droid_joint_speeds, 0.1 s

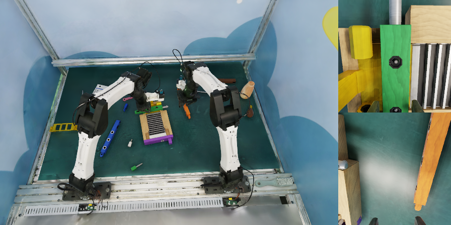R joints 17 125 107 -72 -13 -1, 392 -146 85, -8 21 -97, 30 -93 -23, 36. L joints -29 130 108 -60 12 49, 394 44 61, 2 -25 -97, -98 -18 3, 32. Camera -196 -40 946, 54 -3 -84, -5 -100 0

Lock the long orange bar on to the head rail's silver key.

[0.03, 0.12, 0.05, 0.06, 0.19, 0.08, 0.60, 0.01, -0.01, 0.01, 0.01, 0.02, 0.01, 0.66]
